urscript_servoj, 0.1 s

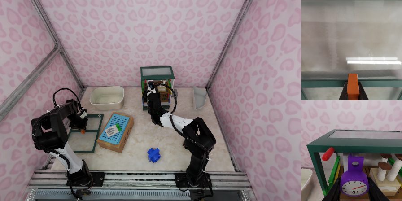R joints 38 102 66 35 33 -2, 471 -59 273, 100 8 -2, 8 -100 4, 41. L joints 19 103 68 -54 1 18, 301 407 34, 1 -1 -100, 2 -100 2, 14. Camera -145 -62 880, 64 0 -77, 1 -100 0
servoj([0.6561, 1.7719, 1.1480, 0.6136, 0.5818, -0.0310]) # right
rq_move(141) # right
servoj([0.3397, 1.7991, 1.1785, -0.9362, 0.0233, 0.3221]) # left
rq_move(217) # left

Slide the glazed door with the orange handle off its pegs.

servoj([0.6533, 1.7724, 1.1606, 0.6024, 0.5556, -0.0310]) # right
rq_move(255) # right
servoj([0.3383, 1.8127, 1.1653, -0.8868, 0.0225, 0.3230]) # left
rq_move(255) # left
